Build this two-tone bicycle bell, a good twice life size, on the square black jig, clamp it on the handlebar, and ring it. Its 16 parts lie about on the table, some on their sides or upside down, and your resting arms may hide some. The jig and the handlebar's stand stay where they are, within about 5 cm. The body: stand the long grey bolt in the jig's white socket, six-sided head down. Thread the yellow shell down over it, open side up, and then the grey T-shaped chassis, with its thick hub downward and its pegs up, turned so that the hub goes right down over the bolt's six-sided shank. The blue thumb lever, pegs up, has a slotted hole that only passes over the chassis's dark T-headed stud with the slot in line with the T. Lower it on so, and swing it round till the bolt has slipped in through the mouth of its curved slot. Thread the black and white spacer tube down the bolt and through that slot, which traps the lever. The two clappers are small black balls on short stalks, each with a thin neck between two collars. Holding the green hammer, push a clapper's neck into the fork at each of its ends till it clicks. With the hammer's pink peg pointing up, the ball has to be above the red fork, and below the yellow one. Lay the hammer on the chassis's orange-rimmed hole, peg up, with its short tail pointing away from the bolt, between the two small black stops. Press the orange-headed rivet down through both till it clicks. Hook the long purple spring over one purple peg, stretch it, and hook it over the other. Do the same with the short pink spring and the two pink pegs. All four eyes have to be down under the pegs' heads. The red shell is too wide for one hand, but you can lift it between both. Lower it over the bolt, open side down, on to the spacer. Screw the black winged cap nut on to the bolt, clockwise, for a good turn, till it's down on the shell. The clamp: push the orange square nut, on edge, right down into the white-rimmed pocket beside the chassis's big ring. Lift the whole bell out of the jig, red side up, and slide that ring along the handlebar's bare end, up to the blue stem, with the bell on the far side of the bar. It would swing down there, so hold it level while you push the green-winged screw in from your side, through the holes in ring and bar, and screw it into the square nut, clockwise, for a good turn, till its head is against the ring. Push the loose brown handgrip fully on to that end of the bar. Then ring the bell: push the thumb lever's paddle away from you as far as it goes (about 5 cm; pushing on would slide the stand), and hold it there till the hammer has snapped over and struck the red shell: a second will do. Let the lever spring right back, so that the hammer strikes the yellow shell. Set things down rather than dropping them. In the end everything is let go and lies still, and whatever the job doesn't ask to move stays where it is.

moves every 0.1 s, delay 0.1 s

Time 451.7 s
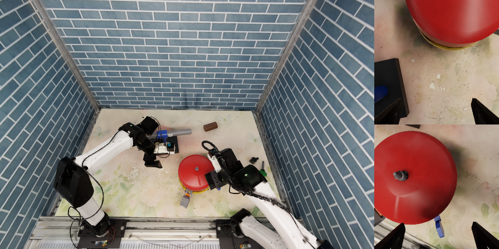C551 R536681327479589540589501545086 L472687350544590498496499400086

R510483516494517502500 L458489500499484501500
R506486513496513502500 L468490500499488501500
R508489512496513502493 L469490498499488501500
R511490513496515502493 L466492497499487501500
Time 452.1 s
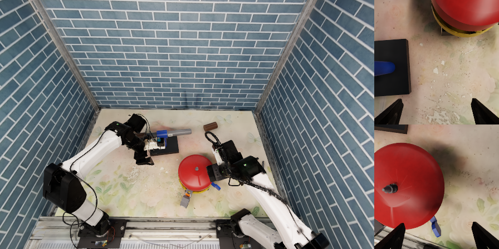C551 R538678331484591538594503533084 L461684352543590504510500401086

R513488517495518502500 L458490499499485501500
R509490514496514502500 L468491498499488501500
R510492513496514502500 L470491497499489501500
R512493514496515502500 L468492497499488501500
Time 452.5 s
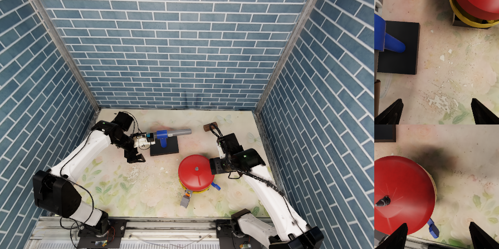C551 R541676336488593536598505519079 L449681354542590510524500403086

R515492518495517502500 L460489499499485501500
R511493514497513502500 L469490499500488501500
R511494513497514502494 L471489498500489501500
R513495513496515502494 L469487499500488501500
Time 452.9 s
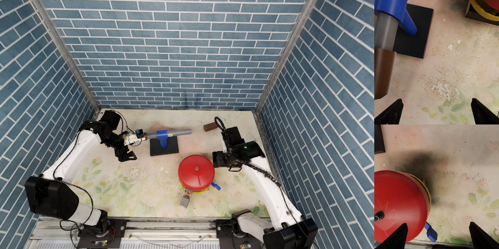C551 R545675340492594533600507505078 L438679355539591515538499407086

R516494517495517503500 L462482502501485501500
R513496514496514502500 L470483502502488501500
R517498515495517502500 L487488498502494500500
R521499518495520503500 L498495495
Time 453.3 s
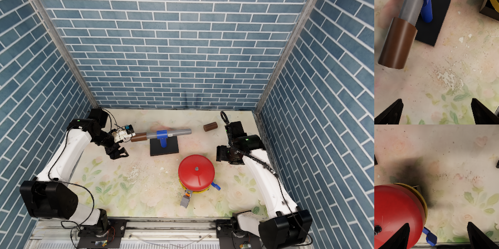C551 R550675345496595529599507489074 L426676357535591521550500414086

R528502524494525503494 L501496496
R532505525493527503494 L503496496
R533508523493527503494 L503496496
R535510522493527503500 L503496496
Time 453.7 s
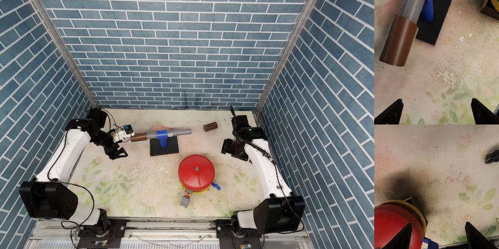C551 R558677352500597524594508467068 L426676356535591520551499414086

R537513519493527504495 L502497497
R537515518493527504500 L501500497
R526510512496520503500 L501502498
R525511512496519503500 L501503499
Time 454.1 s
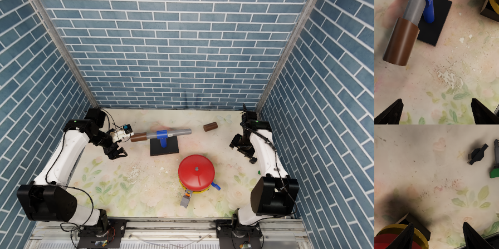C551 R570682357503599516582506443063 L426674356535591522551501414086

R529513513497520503500 L501502499
R526512513497518502500
R530518511497519502495
R531519511497520502495
